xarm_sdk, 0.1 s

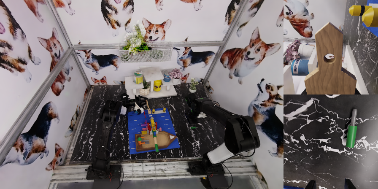R 283 -269 83, 12 -8 -99, -98 -15 -11, 32. L 477 28 86, 12 -99 1, -5 -2 -100, 43. Camera -145 74 863, 66 -1 -75, -3 -100 -2
right.set_servo_cartesian([282.6, -269.4, 83.1, -173.6, -5.7, -81.7])
right.set_gripper_position(303)
left.set_servo_cartesian([477.0, 28.2, 85.6, -89.3, -3.0, -173.0])
left.set_gripper_position(410)

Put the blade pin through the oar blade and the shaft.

right.set_servo_cartesian([264.9, -285.7, 61.9, -179.3, -12.5, -84.0])
right.set_gripper_position(308)
left.set_servo_cartesian([478.5, 27.8, 87.7, -89.2, -2.7, -173.3])
left.set_gripper_position(0)
